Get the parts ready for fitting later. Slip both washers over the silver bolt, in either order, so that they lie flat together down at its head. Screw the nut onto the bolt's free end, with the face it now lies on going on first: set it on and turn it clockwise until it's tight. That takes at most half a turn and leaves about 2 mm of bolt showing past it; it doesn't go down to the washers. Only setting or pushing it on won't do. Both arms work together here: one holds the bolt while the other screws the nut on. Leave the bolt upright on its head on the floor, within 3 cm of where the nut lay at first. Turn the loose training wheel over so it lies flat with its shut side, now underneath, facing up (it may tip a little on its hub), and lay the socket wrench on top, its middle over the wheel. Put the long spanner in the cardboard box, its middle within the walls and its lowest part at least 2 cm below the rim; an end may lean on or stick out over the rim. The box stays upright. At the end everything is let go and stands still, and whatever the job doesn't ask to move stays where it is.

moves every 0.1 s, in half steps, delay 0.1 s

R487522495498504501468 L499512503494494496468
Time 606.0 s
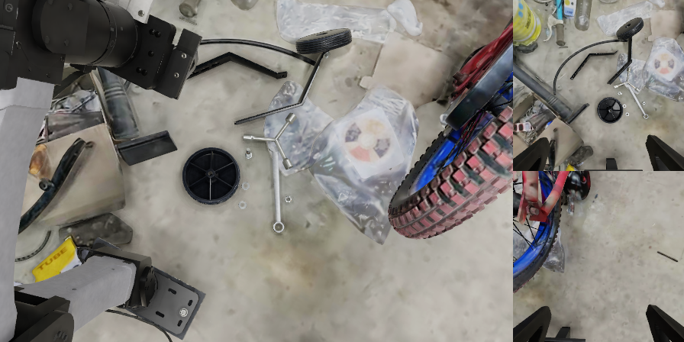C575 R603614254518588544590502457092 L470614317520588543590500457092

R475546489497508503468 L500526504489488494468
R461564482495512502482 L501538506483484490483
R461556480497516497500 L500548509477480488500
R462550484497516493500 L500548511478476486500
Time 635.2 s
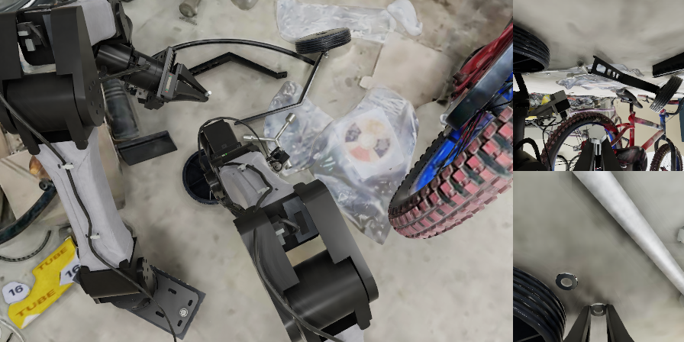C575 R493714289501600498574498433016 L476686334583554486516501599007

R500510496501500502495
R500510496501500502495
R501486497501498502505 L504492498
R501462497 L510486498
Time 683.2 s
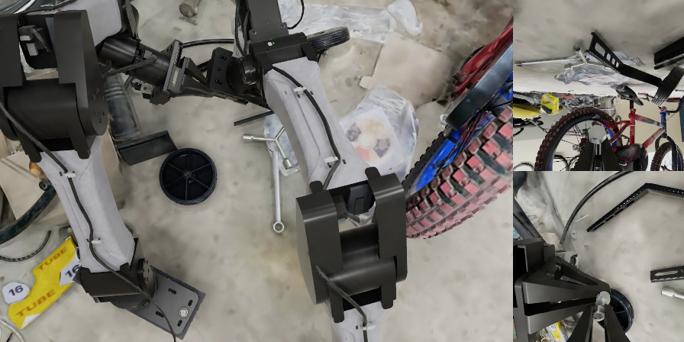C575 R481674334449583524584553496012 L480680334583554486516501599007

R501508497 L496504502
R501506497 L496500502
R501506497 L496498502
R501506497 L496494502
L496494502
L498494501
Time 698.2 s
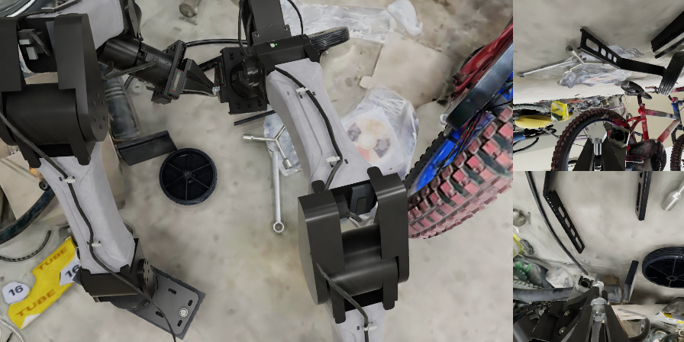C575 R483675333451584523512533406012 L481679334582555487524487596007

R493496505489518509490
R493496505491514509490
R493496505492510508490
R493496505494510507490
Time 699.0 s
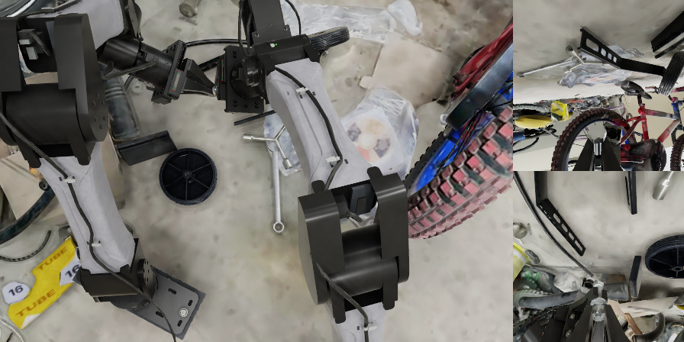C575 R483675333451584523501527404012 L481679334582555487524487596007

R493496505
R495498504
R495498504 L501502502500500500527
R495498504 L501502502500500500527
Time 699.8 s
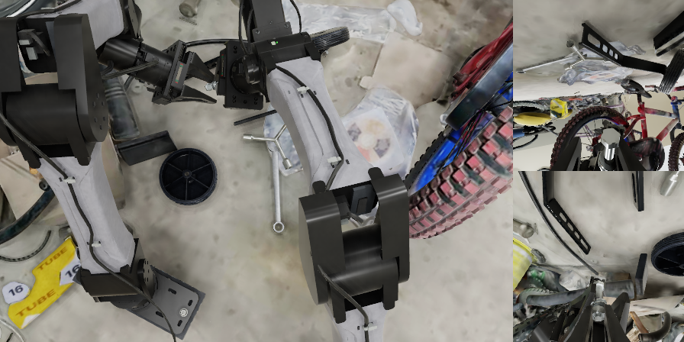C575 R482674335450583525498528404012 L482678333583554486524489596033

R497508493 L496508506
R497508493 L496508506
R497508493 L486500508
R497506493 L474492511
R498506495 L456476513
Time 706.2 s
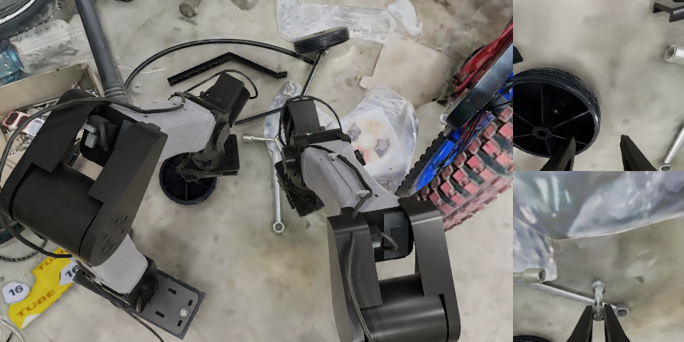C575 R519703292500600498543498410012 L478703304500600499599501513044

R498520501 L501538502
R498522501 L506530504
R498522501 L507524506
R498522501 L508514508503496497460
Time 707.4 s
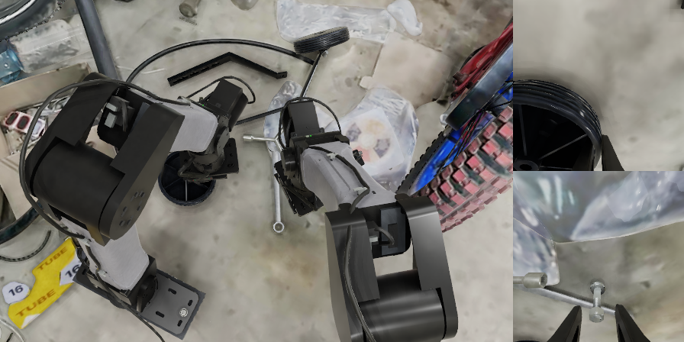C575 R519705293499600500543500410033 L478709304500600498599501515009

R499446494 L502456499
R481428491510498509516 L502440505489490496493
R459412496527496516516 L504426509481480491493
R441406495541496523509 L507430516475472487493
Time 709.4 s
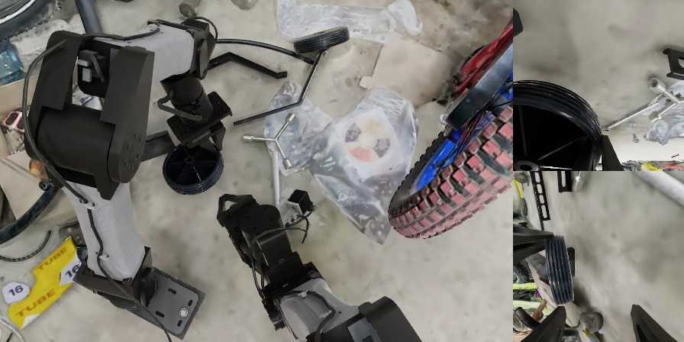C575 R487692284455567559536574443063 L481696311525591466582499557009

R468452527535504520500 L497492488
R470456522532504519500 L498496495
R472456521532504519500
R471452524532504519500
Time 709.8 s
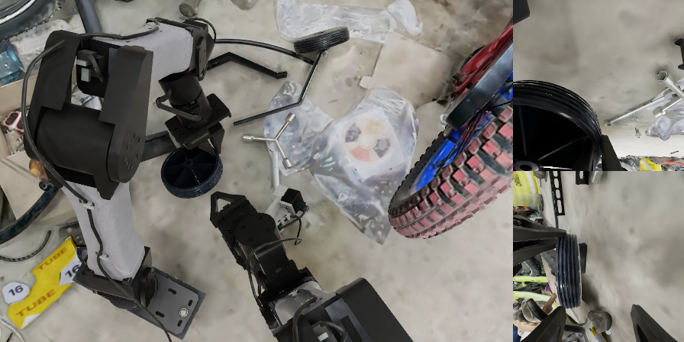C575 R484692285452560564533580450063 L480694309525589462582502558009

R476450526530506518500
R483450525524506515500
R486450524521506513500
R491456519517506510500
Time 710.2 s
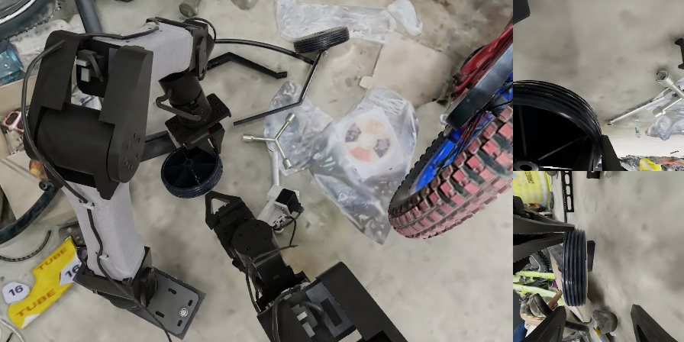C575 R482691285449553568530585456063 L480694309525589462582502558009

R492462517515506509500
R491464515515504509500
R493466514512504508500
R496474511510502507500
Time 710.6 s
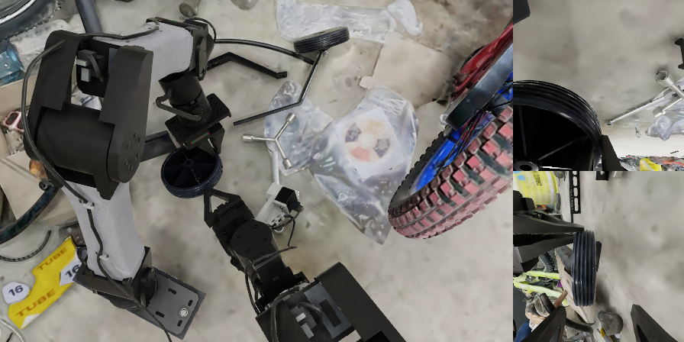C575 R481689287449550570528587459063 L480694309525589462582502558009

R496482506506502504500
R497486503
R497490503
R499492503
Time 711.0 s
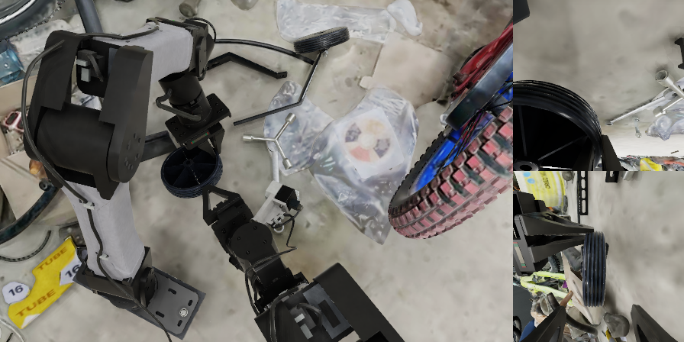C575 R481687287449547572526588461063 L480694309525589462582502557009

R500496500
R500498500
hold
hold
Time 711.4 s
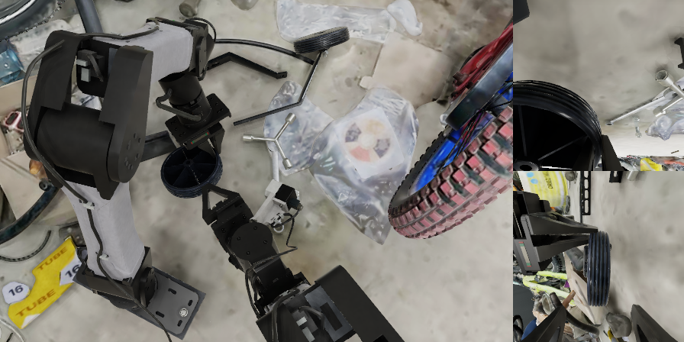C575 R480686288449546573525589462063 L480694309525589462582502557009

hold
R500504500
R502504499
R489514516
R479524531
R469530544
R465534548
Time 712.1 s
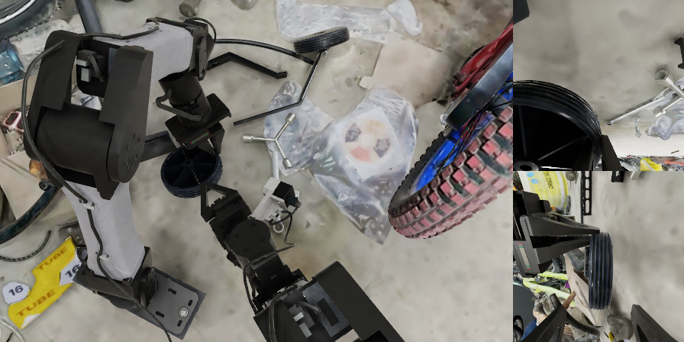C575 R479687290449545573525589462063 L480694309525589462582501557009

R471528539
R478526529
R486522517497500499460
R491518509497500499460
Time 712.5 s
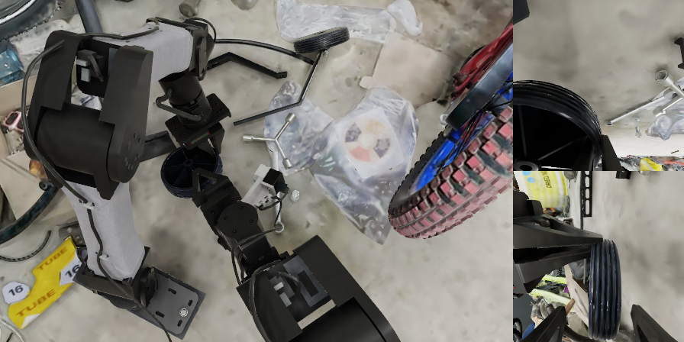C575 R475689296449545573525589462054 L480694309525589462582501557009

R492514506497500499460
R491506509503498501472
R491506509503498501473
R491506509503498501473
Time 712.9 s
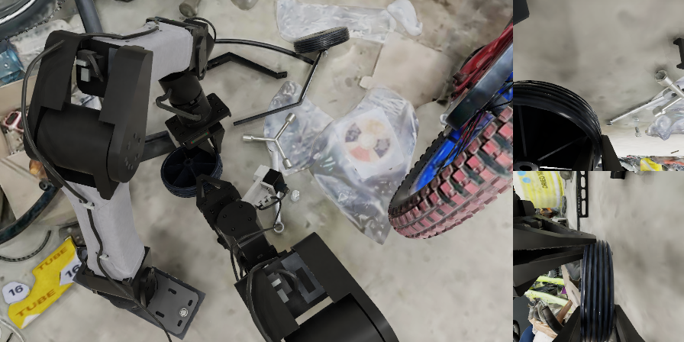C575 R476691296449547572525588461028 L480694310525589462582501557009

R490504507
R493502503 L500500496
R494502501 L501498493
R494500501 L501498493
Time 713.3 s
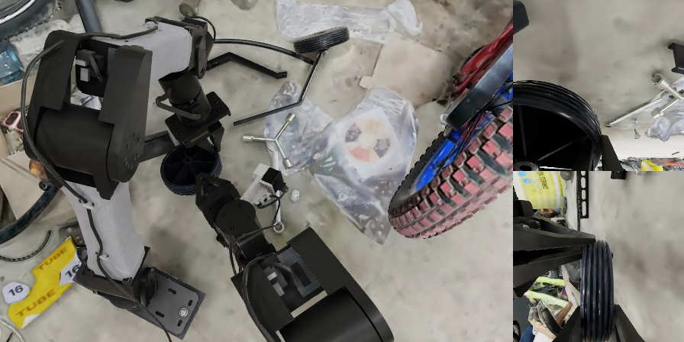C575 R475691296449546573525589461028 L480695311525590464582500557009

R496500500 L501498493
R496500500 L500498491
L500498491496498500537
L500498491496498500537
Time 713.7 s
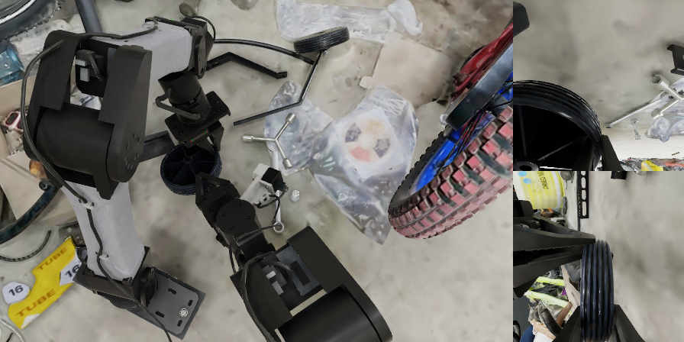C575 R475691297449546573525589462028 L480695311525590464582500557013

L500498491496498502526
R503500497 L499498494
R503500497 L498498495
R503500497 L498500496
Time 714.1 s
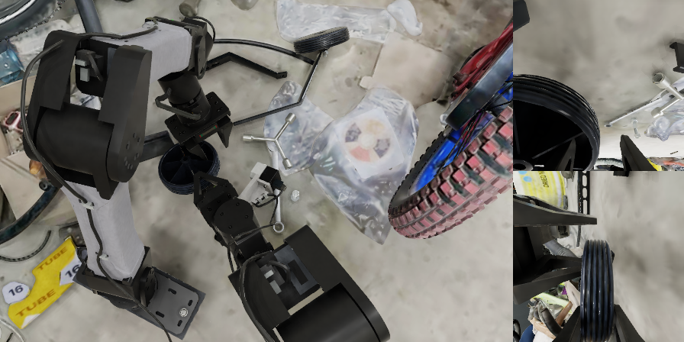C575 R474691297449545573525589462028 L480694310525590463582501558044

R503500497 L498494501
R503500497 L496490502
R503500497 L490464513
R503500497 L484440527
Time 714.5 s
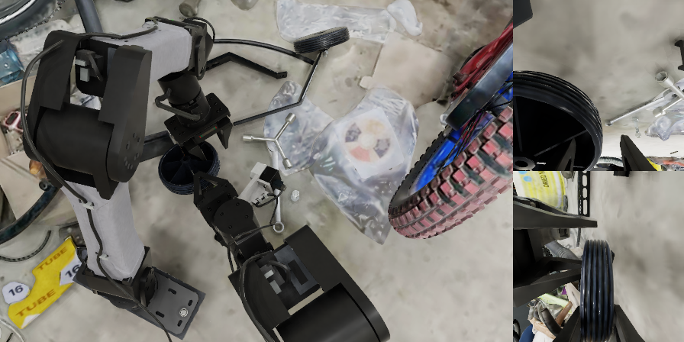C575 R474691297449545573525589462028 L480694309525589462581502558044

R503500497 L497428552506504499491
R503500497 L504428568508508499491
R504500498 L513434569506512499494
R504500498522482466490 L519464544507526501500
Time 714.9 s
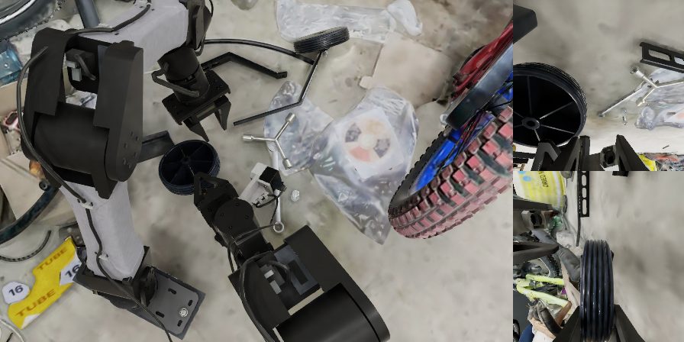C575 R474692297449546573525589462028 L481684318526590465581499559036

R503498501545462434490 L524500515506538504500
R503498501566446407490 L529522496509550505500
R501498502575436392490 L533528501513554505500
R501498502581432386490 L532528514519556504500
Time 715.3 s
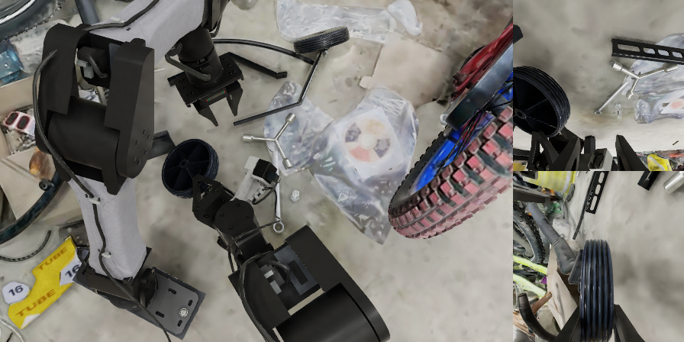C575 R474692296449546573549585480028 L485680321523591466587497549035

R501498502583430382490 L530528524526556504500
R501498502583430382490 L533530531529556502500
R501498502584430380490 L537532538531556501500
R500498500584430380490 L538534542532556499500
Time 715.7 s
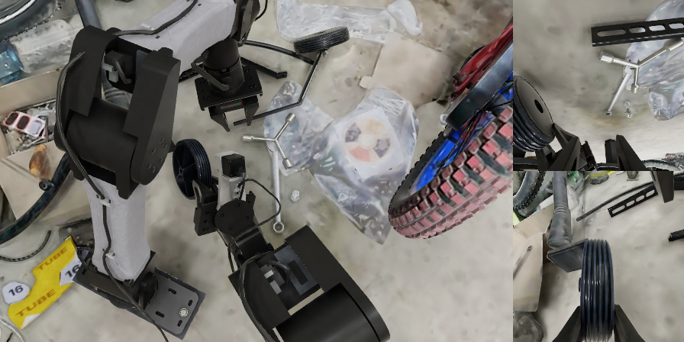C575 R475692296449546573585537536028 L492682319512593466597495523035

R500498500584428380490 L540534546534556498500
R501498502584430380490 L543534549536558497500
R500498500584430380490 L545534548536558497500
R500498500584430380490 L545534548534558498500
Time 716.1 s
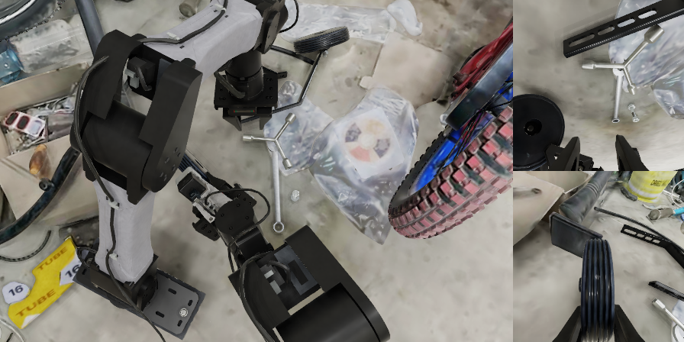C575 R475692297449546573568469567028 L497685319506596473600493497035

R500498500584430380490 L545536548534558498500
R500498500584430380490 L546534550534558498500
R500498500584430380490 L548534549536558497500
R500518500562448413490 L550544548536558497500
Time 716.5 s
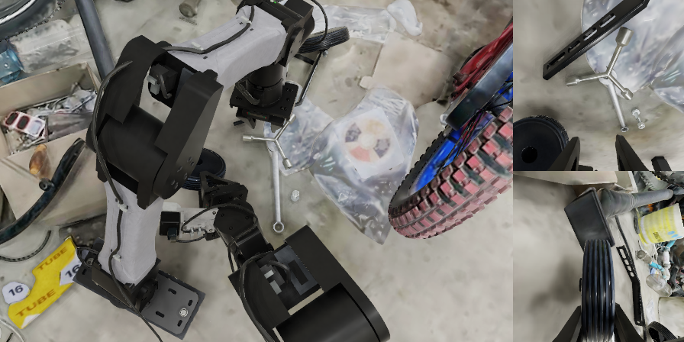C575 R475692297449546573510419558028 L503687320501598481596494472035

R502536499537468446490 L552554547536558497500
R502540499519486474490 L536570543528544499500
R499530503510494489490 L522578536522530499500
R495508509510498498490 L512574536519518498500
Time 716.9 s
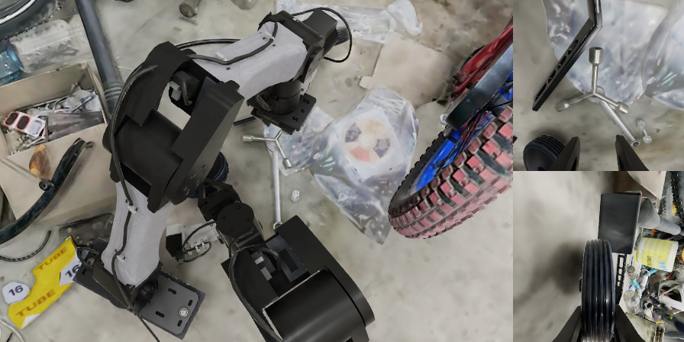C575 R475697295450549572476413542028 L509691322499600490587496451035

R492498512510500502490 L512564536517512499500
R494500511506500504490 L513554538517510499500
R494500511506502504490 L512548536516510497500
R494500511504502505490 L510544533516510497500
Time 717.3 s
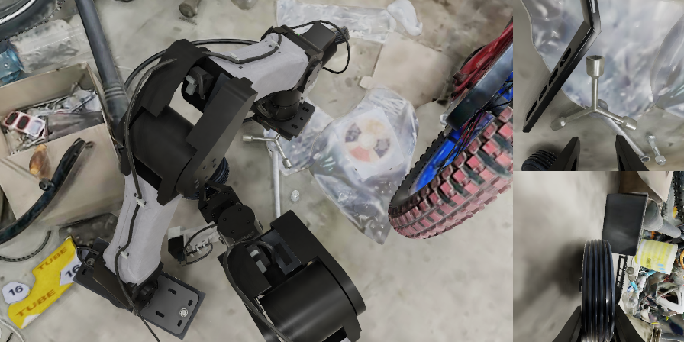C575 R476699295450548572473412539028 L509700322499600491585497447035

R494502511504502505490 L508542529514508498500
R494502511 L508540527514508498500
R494508511 L508534527513508499500
R493512510 L507528525513508501500
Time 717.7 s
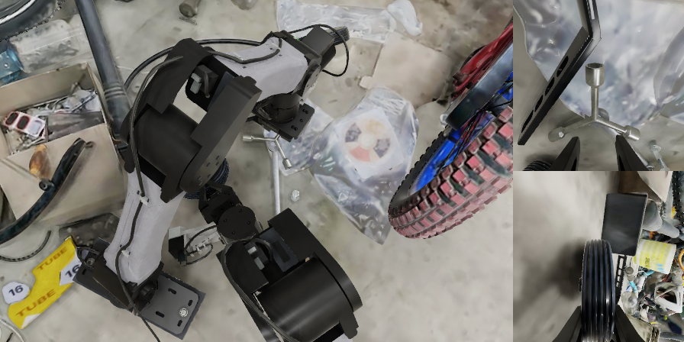C575 R475699295450547573473412538028 L510703323499600493585497447035

R493512510 L508524527513508501500
R495510509 L508522527513508499500
R496510506 L507522525513508499500
R496510506 L509522525513508499500
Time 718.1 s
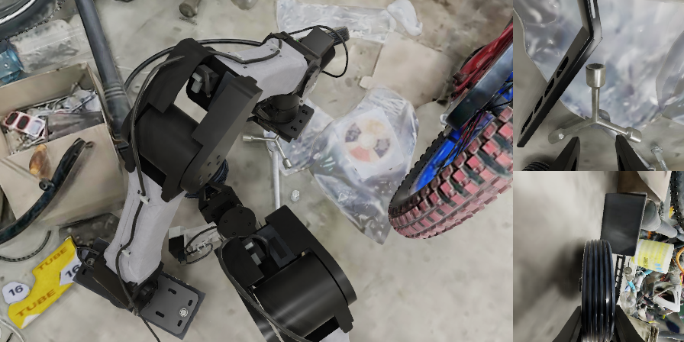C575 R475699296449545573474411537027 L510703323499600493584497446035

R496510506 L508520523511506500500
R496510506 L505512517508504499500
R498508505 L505506511506502499500
R499508503 L505500507
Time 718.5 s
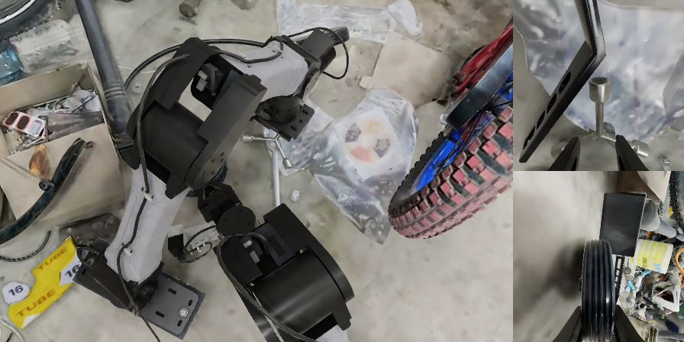C575 R475700296449545574474410536027 L510706326499600497583499444035

R500508500
R502508499
R501506497
R503506497
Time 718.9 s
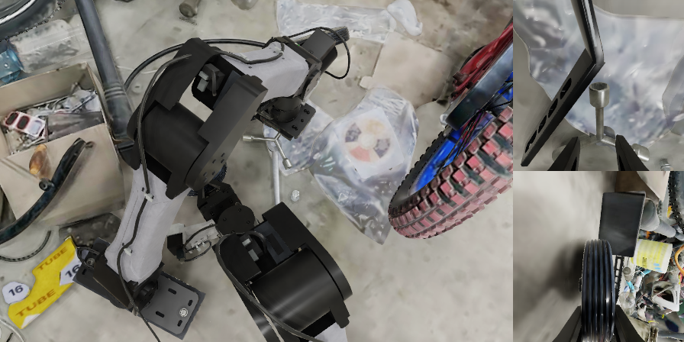C575 R474700297449544574475410536027 L511706327499600499582500443035

R503506497
R503506497
R503506497
R503506497
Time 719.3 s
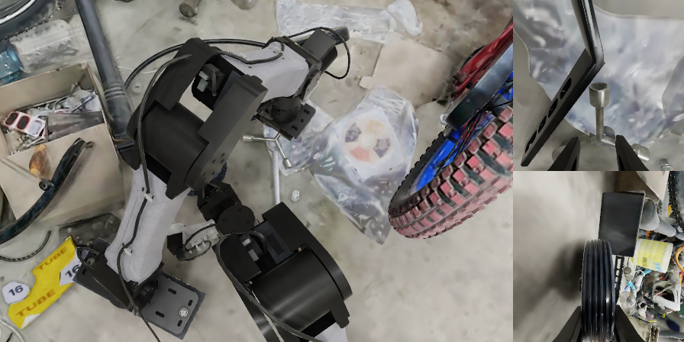C575 R474700297449544574476410537027 L511706327499600499582500443035

R503506497
R501508497497500499518 L503514501
R501510497497500499518 L505528502500502500500
R501512497497500499537 L505538502
R501506502500500500521 L507540506
R498498505503500501526 L507530506
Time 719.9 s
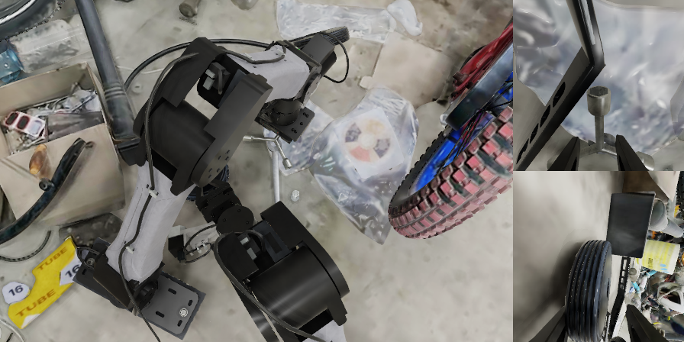C575 R475702296450547572474412539054 L510709326498600497582500443035

R497494508505500502516 L507522506
R505484498506500504509 L504514505
R513476485506500504500 L504508505
R528460464506500504500 L503502503
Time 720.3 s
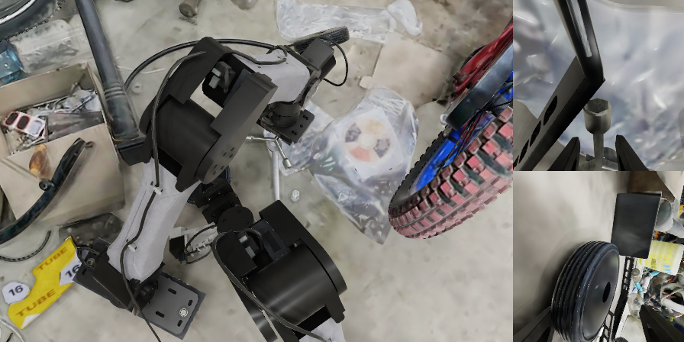C575 R476704295450549572473413541079 L511713326498600498582500443035

R539442450509500505500 L503500501
R530440463511500506500
R532422479510506507480 L501500502499502498466
R535408491507510506480 L501500502499502498466
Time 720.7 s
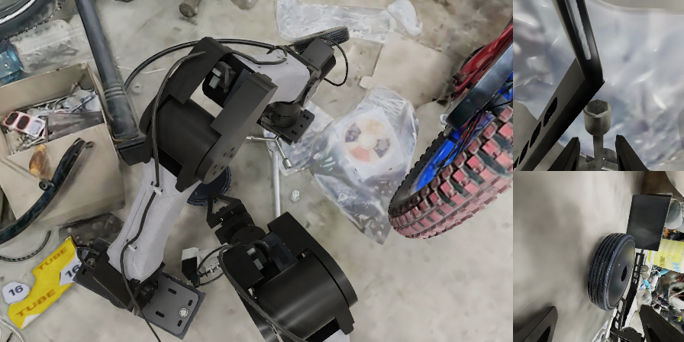C575 R482704285452554569470416545079 L511713326499600498582500443035

R548402479502512504489 L501500502499502498486
R558422468491514500500 L501500502500502500492
R575452462482518493500 L501500502500500500492
R585474454475520487500 L501500502502500499492
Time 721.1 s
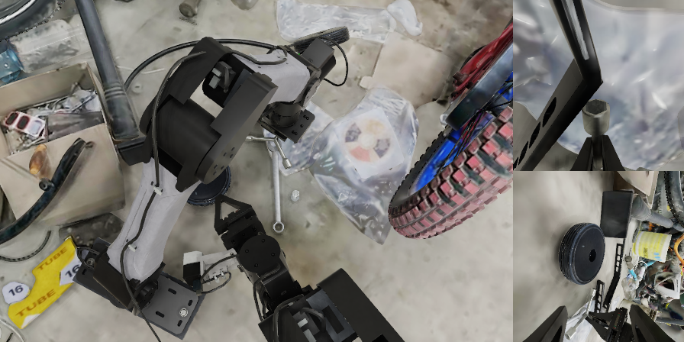C575 R486688283453550573475413543060 L511713326499600498582500443010

R590490447469520485500
R594502441466522482500
R598514435463522481500
R599524428461522480500
